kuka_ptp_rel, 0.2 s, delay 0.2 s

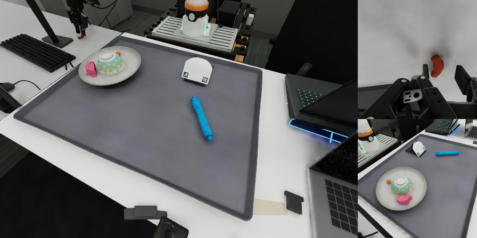R joints -116 54 54 -111 -47 150 -31, 344 -560 17, 34 -5 -94, 13 99 0, 42. Camera 900 303 421, -51 -22 -83, -42 91 2

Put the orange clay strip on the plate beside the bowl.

PTP_REL {A1 0.12, A2 0.16, A3 0.04, A4 0.23, A5 0.00, A6 -0.36, A7 -0.12}
GRIP(41.7)
